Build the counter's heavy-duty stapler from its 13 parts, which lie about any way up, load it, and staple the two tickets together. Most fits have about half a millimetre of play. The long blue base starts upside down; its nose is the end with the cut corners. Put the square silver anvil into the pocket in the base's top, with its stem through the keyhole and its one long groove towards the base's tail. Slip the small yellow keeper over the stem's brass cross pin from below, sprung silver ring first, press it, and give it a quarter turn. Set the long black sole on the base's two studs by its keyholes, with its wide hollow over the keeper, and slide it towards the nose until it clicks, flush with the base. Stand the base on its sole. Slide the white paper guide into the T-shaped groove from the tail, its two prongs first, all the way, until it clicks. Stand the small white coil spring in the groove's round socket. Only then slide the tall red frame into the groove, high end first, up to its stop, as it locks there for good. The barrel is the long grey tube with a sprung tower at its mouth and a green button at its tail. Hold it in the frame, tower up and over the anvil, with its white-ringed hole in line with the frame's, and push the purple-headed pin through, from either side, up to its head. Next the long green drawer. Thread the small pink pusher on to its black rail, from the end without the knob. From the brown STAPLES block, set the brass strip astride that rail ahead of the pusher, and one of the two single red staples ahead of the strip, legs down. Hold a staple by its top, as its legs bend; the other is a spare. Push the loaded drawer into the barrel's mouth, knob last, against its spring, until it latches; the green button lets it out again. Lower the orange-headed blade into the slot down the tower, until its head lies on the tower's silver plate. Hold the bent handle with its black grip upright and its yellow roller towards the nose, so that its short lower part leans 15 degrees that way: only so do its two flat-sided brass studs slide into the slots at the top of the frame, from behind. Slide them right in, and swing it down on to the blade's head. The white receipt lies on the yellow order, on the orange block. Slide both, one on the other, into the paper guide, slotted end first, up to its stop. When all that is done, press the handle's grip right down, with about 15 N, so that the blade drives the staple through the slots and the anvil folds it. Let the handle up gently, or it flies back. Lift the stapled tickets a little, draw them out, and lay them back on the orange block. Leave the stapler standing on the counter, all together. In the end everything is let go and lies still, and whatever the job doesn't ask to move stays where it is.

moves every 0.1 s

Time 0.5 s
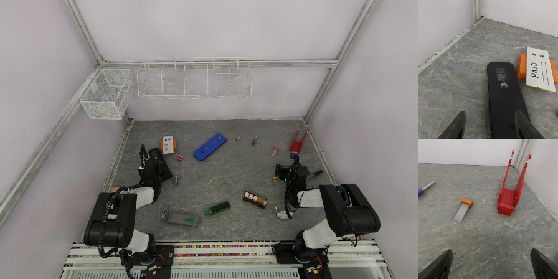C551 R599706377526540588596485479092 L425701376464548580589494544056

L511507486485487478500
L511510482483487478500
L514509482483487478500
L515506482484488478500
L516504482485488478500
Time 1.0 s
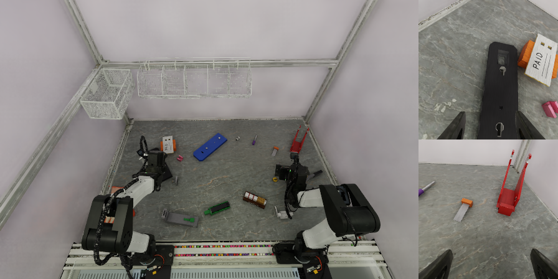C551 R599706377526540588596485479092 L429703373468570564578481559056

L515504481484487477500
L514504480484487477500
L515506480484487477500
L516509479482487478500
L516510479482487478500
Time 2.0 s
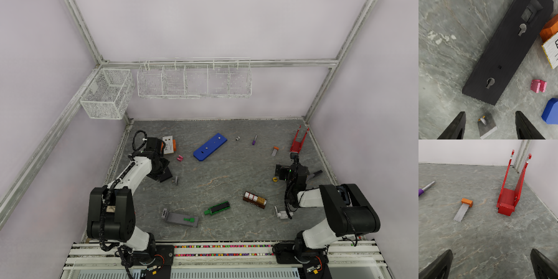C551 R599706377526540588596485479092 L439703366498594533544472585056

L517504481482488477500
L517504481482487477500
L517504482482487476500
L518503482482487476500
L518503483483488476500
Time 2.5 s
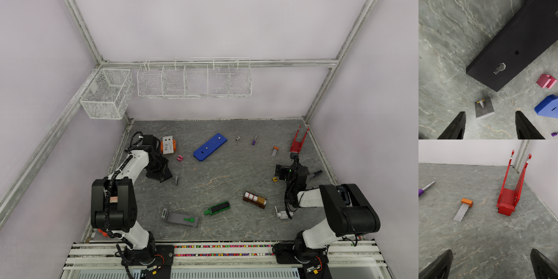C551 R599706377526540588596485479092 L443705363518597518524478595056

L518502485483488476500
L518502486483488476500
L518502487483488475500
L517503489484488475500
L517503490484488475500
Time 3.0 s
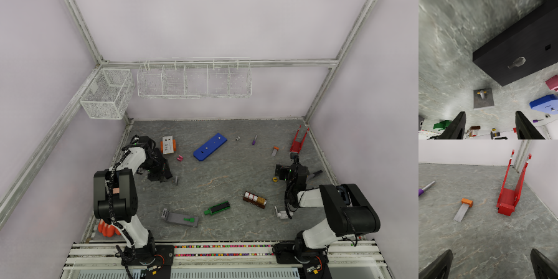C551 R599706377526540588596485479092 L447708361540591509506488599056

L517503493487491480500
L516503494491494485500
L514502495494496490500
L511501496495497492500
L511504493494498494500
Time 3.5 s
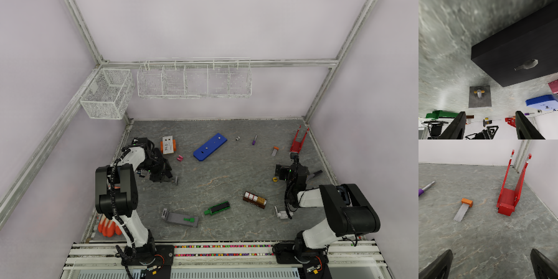C551 R599706377526540588596485479092 L450710362549587508500491600056

L511507489493499494500
L511509487492500495500
L511509486492500495500
L511507486492500495500
L510505486492500495500
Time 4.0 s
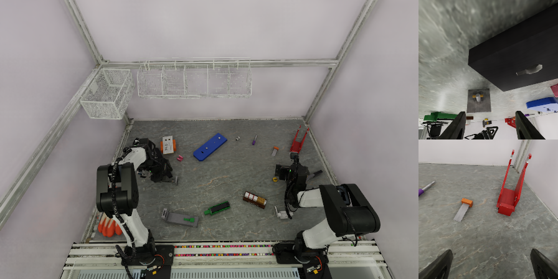C551 R599706377526540588596485479092 L450711363549587507499492600056

L508504487493499495500
L508504487493499495500
L508503486493499495500
L507503488493499496500
L505501490494500497500
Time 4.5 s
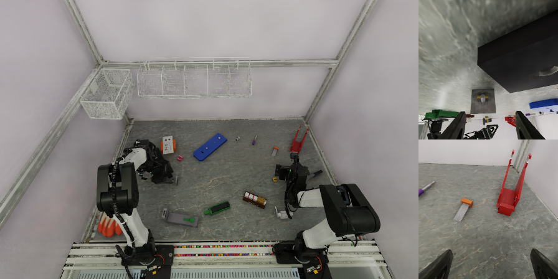C551 R599706377526540588596485479092 L452712361552585505498495600056

L504500493496500498500
L502499495
L500499498
hold
hold
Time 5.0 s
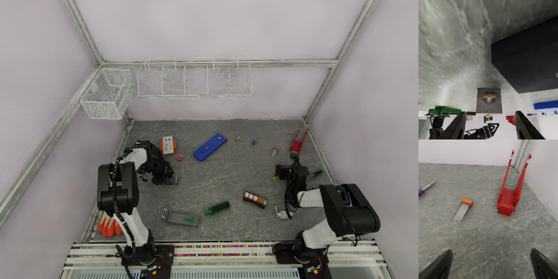C551 R599706377526540588596485479092 L453712359553585502498499600056

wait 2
L503502501501501503500
L506505502501502505500
L507506503501502507500
L503506506502501508500
L499508506502500507500
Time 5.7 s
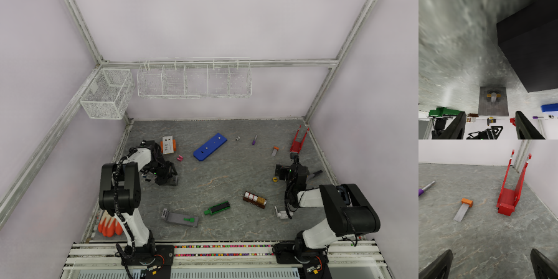C551 R599706377526540588596485479092 L456713358552586499501500600056

L497509505502500505500
L498511503502500504500
L498510503501500504500
L497508504501500504500
L496506506502500504500
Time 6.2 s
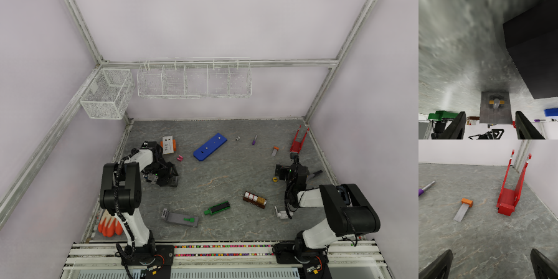C551 R599706377526540588596485479092 L457715358550586499502500600056

L495505506502500504500
L495505506502500504500
L495505505502500504500
L496504504502500503500
L498502503
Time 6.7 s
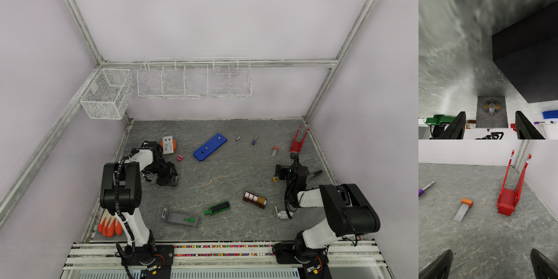C551 R599706377526540588596485479092 L456716359548588500502499600056

L499501502
hold
hold
hold
hold
L500500499499500499460
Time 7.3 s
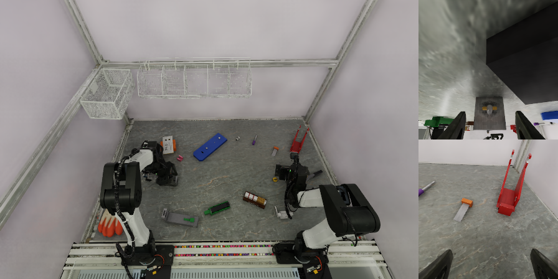C551 R599706377526540588596485479092 L456716359547588501502498600047

L500500499499500499460
L501500499500500500462
L501499500500500500467
L500499499500500500467
L500499499500500499467
L499491497499500501490
L497482495498499502490
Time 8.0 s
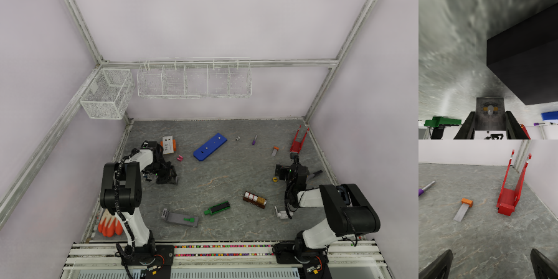C551 R599706377526540588596485479092 L456716359547588500502499600033

L499478499501501510490
L502475505506504517490
L506473512511506522490
L507474515513506525490
L505477516513505526490
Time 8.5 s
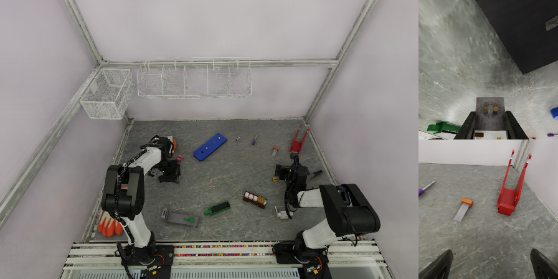C551 R599706377526540588596485479092 L460712359529596501511496599033

L505480517513505527490
L507480518513505527490
L508481520514505527490
L509483522514505527490
L509488521513505527490
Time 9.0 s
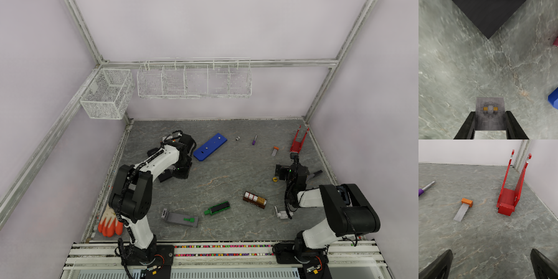C551 R599706377526540588596485479092 L469708363501599512526488596033

L510492521512505528490
L511493521512505529490
L511492522513505529490
L511491523513506529490
L509491522513506529490
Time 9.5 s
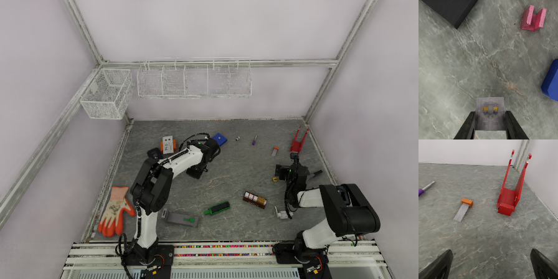C551 R599706377526540588596485479092 L478709367475594522539489591033

L509491522514506529490
L509491521514507529490
L509492521514507529490
L508492520514508529490
L507492520515508530490
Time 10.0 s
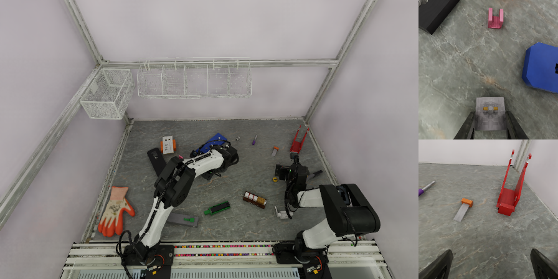C551 R599706377526540588596485479092 L487712373452580537552492585033

L505492518515508530490
L505492517515509530490
L503493516514509528490
L502492515513508525490
L499489513511506519490
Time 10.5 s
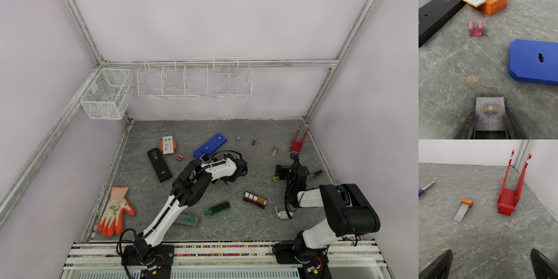C551 R599706377526540588596485479092 L491718377435556551562500578033

L498488511509504512490
L498489508507503507490
L499492507505502505490
L499494506505502504490
L499497506504502505490
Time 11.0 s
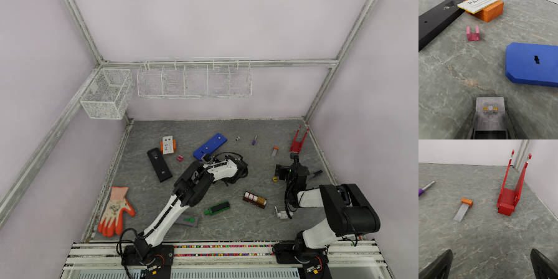C551 R599706377526540588596485479092 L491718378434552554563500578033

L498500505504502505490
L498501505503502506490
L498500505503502505490
L498500504503502505490
L498500504503501504490
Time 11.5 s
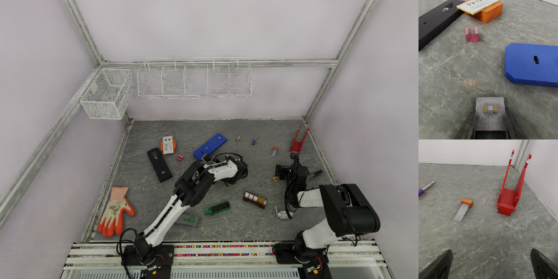C551 R599706377526540588596485479092 L491718378433551555564500577033

L498499504502501504490
L498499503502501504490
L499499503502501503490
L499499503502501503490
L499499502
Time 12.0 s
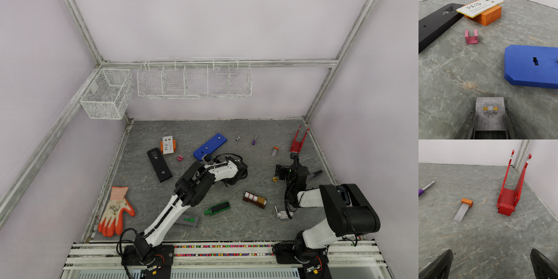C551 R599706377526540588596485479092 L491719378432548556564501577033

hold
hold
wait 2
L498500501
L495501501499499501490
L495501501
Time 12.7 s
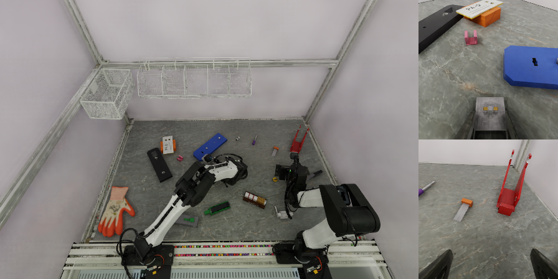C551 R599706377526540588596485479092 L491719379432547556564501577033

L496501500
L497501499499500501519
L497501499499500501519
L497501499499500501518
L497501499
L497500499
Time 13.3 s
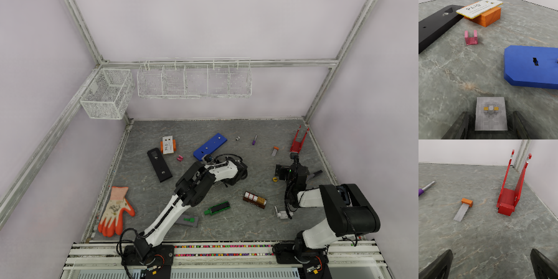C551 R599706377526540588596484479092 L491719379432547556564501577050

L498500500
L506495494
L515491487
L519481487497507499500
L522471489495513498500
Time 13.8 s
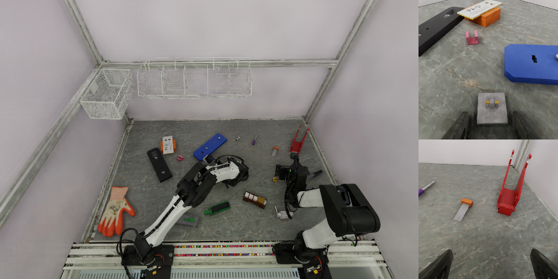C551 R599706377526540588596484479092 L492718376432546557566505575050

L518464494492519497540
L518455504492521493540
R492501495498500499500 L519453513493523491522
R484501490496499498500 L521456517493526491500
R472498485494498497500 L518465519493525493500
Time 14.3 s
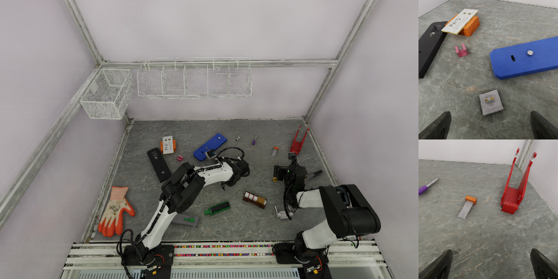C551 R595706376524542588597483482092 L494707376448554566583513555089

R466495482494497497500 L516471520494523493500
R466495480494498497500 L517472520495521493500
R468498479493499496500 L517473519496520493500
R470499479492499495500 L517471519497520492500
R469497481493499495500 L515470519498520492500
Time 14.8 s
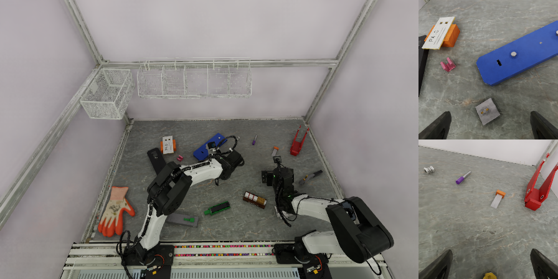C551 R577704369516547587597477494092 L494703381462562568592520533089

R481494488495502496500 L515471516500516492500
R480492489496502496500 L515471518500516491500
R477491487496501496500 L515471518500517491500
R468489485495499496500 L514471520500518491500
R477489489497500497500 L513470517502515491500
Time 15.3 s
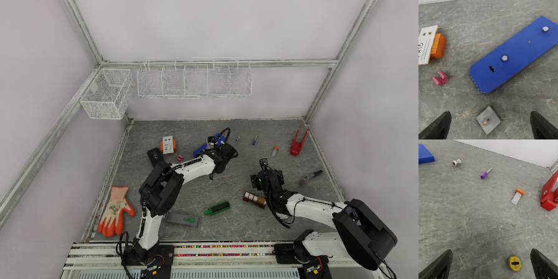C551 R565703364512551585596473503092 L494701385472568568596522518089

R480490489497501496500 L515470518502516490500
R478492486496501495500 L515471518501517491500
R469490484495499494500 L514470520500518491500
R477491488497500495500 L513469518502515491500
R481495488496501494500 L516467519503516490500
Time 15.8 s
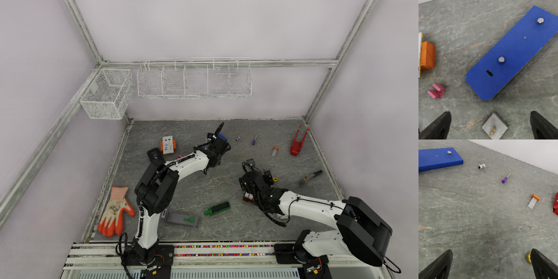C551 R550698359507555583595470512092 L492702389482575564597523500089

R481497485495501493500 L519464522504517489500
R471494484494499493500 L519462525504518488500
R477493487496499495500 L519460525506515487500
R480494487496500495500 L519462525505516488500
R479497485495500493500 L520466524504517489500
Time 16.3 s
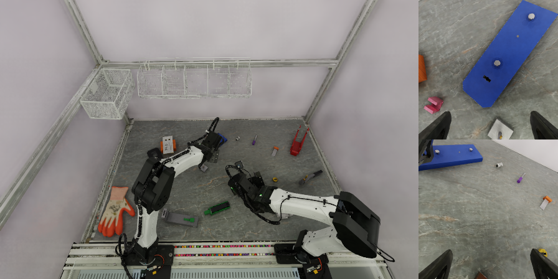C551 R537697354504560580592467521092 L491702393494580559597520483089

R470495484495498492500 L519468525503519489500
R479495488496499494500 L518471522503516490500
R482494488497499493500 L517481521501518491500
R480495486496499492500 L517488522499521492500
R479495487496498493500 L517490521499519492500
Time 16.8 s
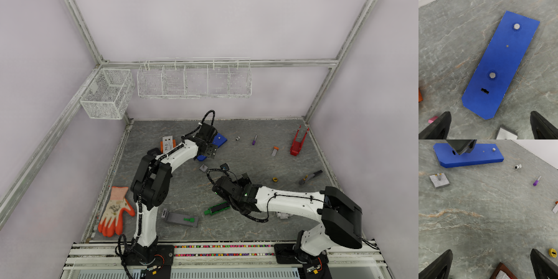C551 R523695349500565576589465530092 L491701399507584555593514467089

R479494487497498493500 L516492523498522492500
R485495488497498492500 L518492524498525492500
R486496490498498493500 L520496525498528491500
R488496492499499495500 L520501523497529491500
R497498496499500496500 L521505519498528491500
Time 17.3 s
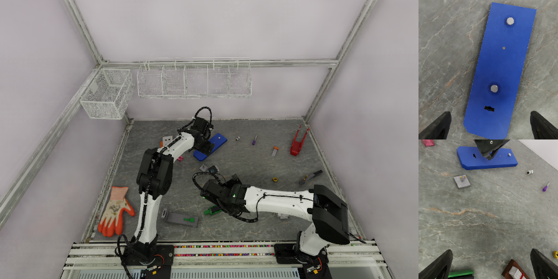C551 R514693345499567574586462535092 L491708406520589541583507444089

R501499498500501496500 L523503517499526491500
R503499499500502496500 L523498514501522491500
R503499499500502497500 L522492514503516491500
R503499499500502497500 L520488514505510491500
R503499499 L518486515506506492500
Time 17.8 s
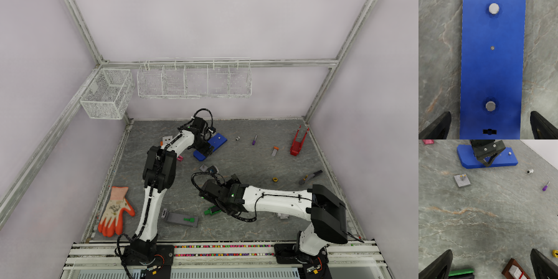C551 R514693345500568574585462535092 L493715408528591531572502431089

R502499500 L517485515506504492500
R502499500 L518485516507504492500
R503499501 L519485515507504492500
R502498501 L520486515507503492500
R501498501 L521485515507503492500
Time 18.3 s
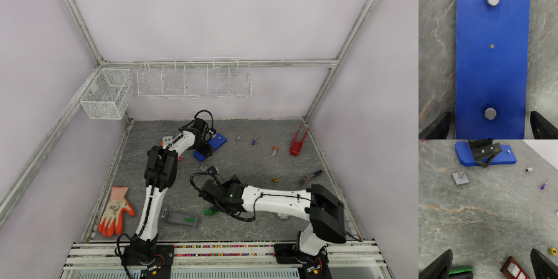C551 R515693345502568573585460534092 L493719408527592529571501430089

R500498501 L521482516508503492500
L520478517508503492500
L520476517509503491500
L519476516508503491500
L519478514508503492500
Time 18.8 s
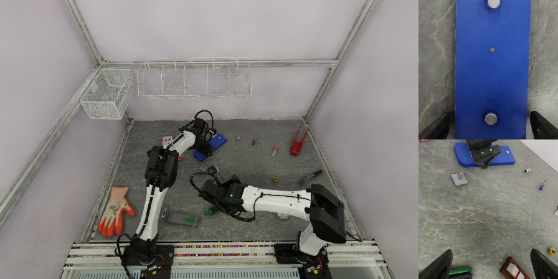C551 R515692345503567574585460534092 L494719409528591529571501430089

L516480514507502493500
L512484511506502494500
L509491505504501496500
L505496501
L502498499
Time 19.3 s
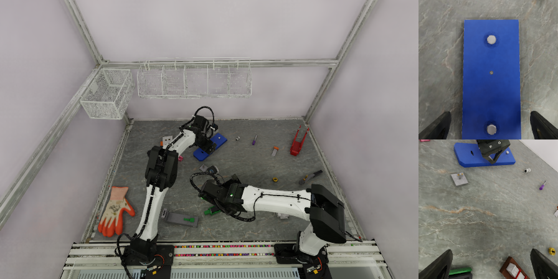C551 R515692345503567574585460534092 L498714413535587535570501428089

L500500497
L499500497
L498501497
L498500497
L498499498
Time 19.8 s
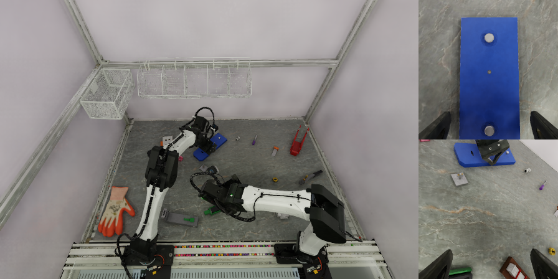C551 R515692345503567574585460534092 L498715413535587534570500428089

L499497500
L499495501
L499495501
L499495501
L501499503
L503502505
L504504506
L505506508
L504506508
L503511508
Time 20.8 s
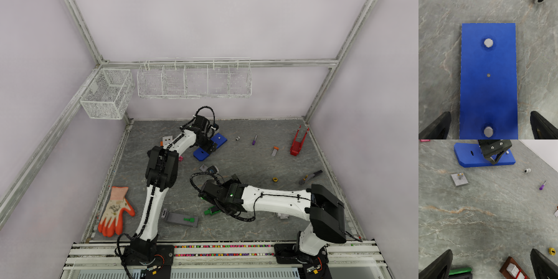C551 R515692345503567574585460534092 L499714413536586535570501428089

L503518506
L503521506
L503520506
L503519506
L502516506
